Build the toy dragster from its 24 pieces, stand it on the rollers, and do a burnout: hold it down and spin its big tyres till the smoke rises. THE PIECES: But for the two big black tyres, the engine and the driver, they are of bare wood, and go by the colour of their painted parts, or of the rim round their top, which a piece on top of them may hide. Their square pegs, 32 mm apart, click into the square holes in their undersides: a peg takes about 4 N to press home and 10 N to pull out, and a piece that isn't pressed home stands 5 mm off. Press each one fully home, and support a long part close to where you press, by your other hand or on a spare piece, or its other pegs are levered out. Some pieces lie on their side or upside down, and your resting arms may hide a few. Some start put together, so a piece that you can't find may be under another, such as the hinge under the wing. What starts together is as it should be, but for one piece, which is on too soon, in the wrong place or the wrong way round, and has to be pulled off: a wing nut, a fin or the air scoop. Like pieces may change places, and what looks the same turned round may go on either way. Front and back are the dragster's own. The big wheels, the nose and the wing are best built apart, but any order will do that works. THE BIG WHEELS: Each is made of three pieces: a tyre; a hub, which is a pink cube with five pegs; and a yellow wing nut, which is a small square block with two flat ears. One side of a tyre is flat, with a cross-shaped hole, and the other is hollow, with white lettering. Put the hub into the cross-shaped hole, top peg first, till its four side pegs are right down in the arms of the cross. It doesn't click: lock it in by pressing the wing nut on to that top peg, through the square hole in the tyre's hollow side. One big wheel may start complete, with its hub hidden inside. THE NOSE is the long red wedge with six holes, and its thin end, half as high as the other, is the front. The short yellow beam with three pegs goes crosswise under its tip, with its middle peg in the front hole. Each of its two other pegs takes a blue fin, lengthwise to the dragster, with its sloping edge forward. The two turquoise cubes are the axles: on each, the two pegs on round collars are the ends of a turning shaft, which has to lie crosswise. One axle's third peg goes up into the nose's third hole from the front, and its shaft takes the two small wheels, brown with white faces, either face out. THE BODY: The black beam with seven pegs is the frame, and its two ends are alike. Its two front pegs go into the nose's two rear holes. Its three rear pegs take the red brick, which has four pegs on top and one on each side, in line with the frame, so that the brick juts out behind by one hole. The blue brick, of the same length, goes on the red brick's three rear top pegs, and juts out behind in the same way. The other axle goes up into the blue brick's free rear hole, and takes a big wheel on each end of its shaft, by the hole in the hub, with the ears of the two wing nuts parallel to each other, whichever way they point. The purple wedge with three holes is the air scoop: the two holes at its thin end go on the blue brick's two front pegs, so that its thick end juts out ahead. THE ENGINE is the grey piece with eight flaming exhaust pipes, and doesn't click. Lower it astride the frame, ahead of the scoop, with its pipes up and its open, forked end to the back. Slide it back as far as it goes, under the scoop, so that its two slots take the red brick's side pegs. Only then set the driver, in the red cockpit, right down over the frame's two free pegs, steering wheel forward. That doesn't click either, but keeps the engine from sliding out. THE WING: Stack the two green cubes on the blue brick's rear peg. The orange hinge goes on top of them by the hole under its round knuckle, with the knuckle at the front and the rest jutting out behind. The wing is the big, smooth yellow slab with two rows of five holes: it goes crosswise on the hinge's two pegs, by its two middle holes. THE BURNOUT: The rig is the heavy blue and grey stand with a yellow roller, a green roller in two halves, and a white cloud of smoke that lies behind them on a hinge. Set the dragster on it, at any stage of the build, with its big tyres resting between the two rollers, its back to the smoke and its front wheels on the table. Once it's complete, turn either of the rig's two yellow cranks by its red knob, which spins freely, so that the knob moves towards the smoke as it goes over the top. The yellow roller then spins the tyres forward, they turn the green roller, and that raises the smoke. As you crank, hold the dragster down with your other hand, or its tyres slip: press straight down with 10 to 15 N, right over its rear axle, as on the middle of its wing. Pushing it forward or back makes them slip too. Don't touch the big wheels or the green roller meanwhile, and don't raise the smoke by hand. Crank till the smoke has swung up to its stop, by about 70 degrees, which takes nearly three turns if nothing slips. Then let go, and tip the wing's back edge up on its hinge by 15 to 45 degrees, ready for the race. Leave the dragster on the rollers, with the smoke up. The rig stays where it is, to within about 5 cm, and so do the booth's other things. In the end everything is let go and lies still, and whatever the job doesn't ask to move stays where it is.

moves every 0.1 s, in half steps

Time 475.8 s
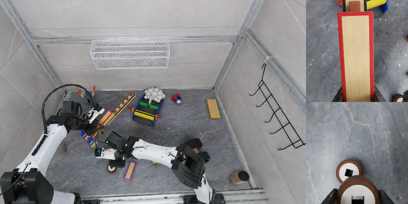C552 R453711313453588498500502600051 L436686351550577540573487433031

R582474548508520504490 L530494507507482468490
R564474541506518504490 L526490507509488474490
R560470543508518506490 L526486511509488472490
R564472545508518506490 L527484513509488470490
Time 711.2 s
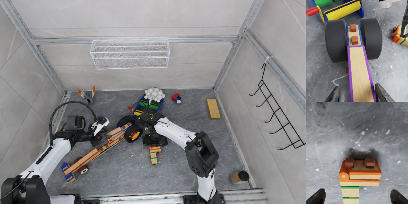C552 R506715333501600493599501516083 L445694344567563541557492418045

R506506494498500494500 L503452518522504497500
R506506494498500494500 L503466514516504499500
R508506494498500494500 L506494498
R508506494498498494500 L507512488494502498500
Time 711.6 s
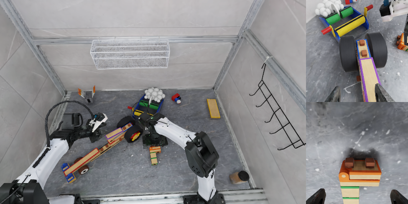C552 R506715333501600493599501516083 L444687348567557548557502418045

R508506494498498494500 L505516486490502498500
R506506494498498494500 L505518486490502498500
R508506494498500494500 L505518484490502498500
R508506494498500494500 L505520484488502499500
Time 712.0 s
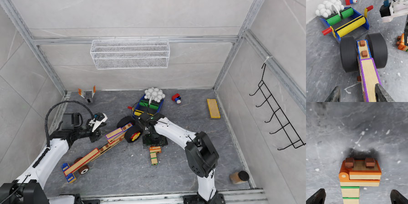C552 R506715333501600493599501516083 L444687348567557548556503417045

R506506494498500494500 L505520484488502499500
R506506494498498494500 L505520484490502500500
R506506494498498494500 L505520484488502499500
R508506494498498494500 L505520484488502499500
R506520492 L505520484488502499500
R506532490498500496500 L505520484488502499500
R506544490 L505520484488502499500
R502544492 L505518484488502497500
R498532496 L505518486490500498500
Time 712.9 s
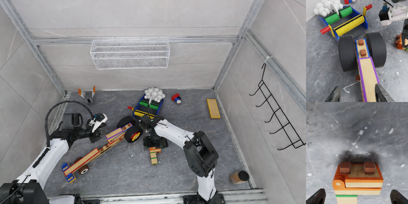C552 R507720332501600492599500516083 L445687347568557547556501417045

R498528498 L504514490492500500500
R500526496 L504514492492500500500
R504526494 L502514492492500500500
R504528494 L502514492494500500500
